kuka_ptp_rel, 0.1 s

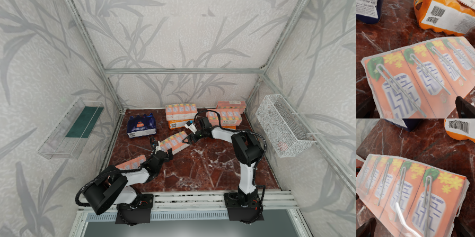R joints 25 117 74 -13 -43 -6, 375 -1 75, 8 79 -61, 73 -46 -50, 93. L joints -40 76 15 28 -22 -40, 285 150 70, 83 -20 -52, 1 -92 39, 93. Camera -116 57 901, 64 0 -77, -1 -100 -1

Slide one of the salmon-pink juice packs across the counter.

R: PTP_REL {A1 -0.02, A2 0.06, A3 0.10, A4 -0.11, A5 -0.08, A6 -0.04}
L: PTP_REL {A1 0.00, A2 0.06, A3 -0.14, A4 0.41, A5 0.05, A6 0.04}
